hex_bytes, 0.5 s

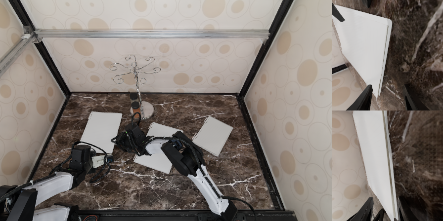R -254 860 490, -82 50 27, 48 86 -16, 39. L -353 858 406, -10 72 69, 11 69 -71, 49. Camera 886, 1 77 64, 100 -1 0

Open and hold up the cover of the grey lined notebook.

7FE7518A880A80080195E7FF7F97FA8008008007AC
